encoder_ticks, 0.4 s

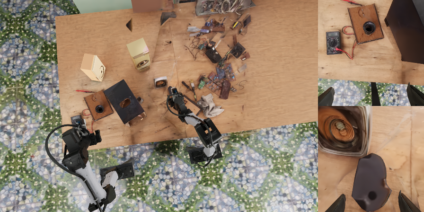R joints 20 114 49 29 10 6, 463 -170 35, 82 12 -57, 16 -99 1, 66. L joints 13 77 99 -84 7 11, 273 353 318, 48 -1 -88, 0 -100 1, 92. Camera 157 -2 1307, 19 -4 -98, -20 -98 0
2274,3341,2606,2379,2159,2116,66,2194,2919,3170,1088,2127,2177,92

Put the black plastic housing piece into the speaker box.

2269,3381,2640,2386,2154,2112,68,2194,2919,3170,1088,2127,2177,92
